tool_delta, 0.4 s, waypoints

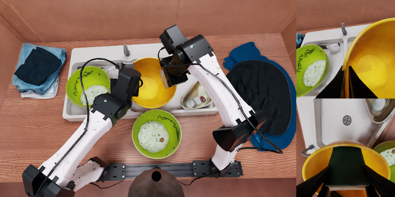R 57 620 344, -20 96 20, 33 26 -91, 55. L -111 624 341, -8 62 78, 99 14 -1, 6. Camera 887, -3 93 38, 100 4 0

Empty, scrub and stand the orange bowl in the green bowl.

R466531515487489503460 L501501498500501499494
